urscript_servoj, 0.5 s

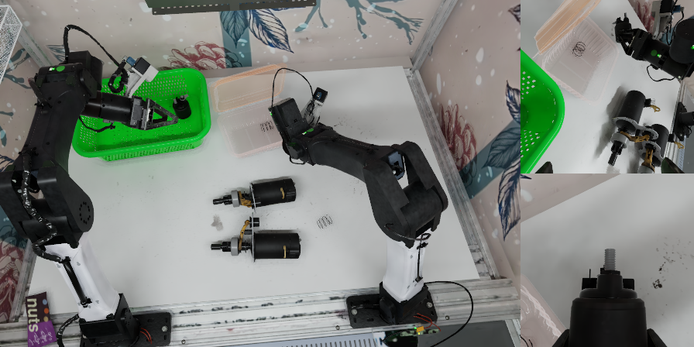R joints 28 115 76 -11 40 47, 483 -171 87, 72 -33 -61, -50 -86 -13, 50. L joints 2 121 117 -78 56 32, 436 181 219, 9 -83 -55, -59 -49 64, 76. Camera -43 -7 847, 45 -3 -89, -8 -100 -1
servoj([0.4906, 2.0057, 1.3225, -0.1967, 0.6947, 0.8190]) # right
rq_move(118) # right
servoj([0.0374, 2.1196, 2.0400, -1.3655, 0.9780, 0.5658]) # left
rq_move(48) # left

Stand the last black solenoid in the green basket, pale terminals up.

servoj([0.5787, 1.9180, 1.2758, -0.0377, 0.7816, 0.7315]) # right
rq_move(235) # right
servoj([0.0025, 2.0212, 1.9441, -1.3317, 0.9452, 0.4679]) # left
rq_move(47) # left
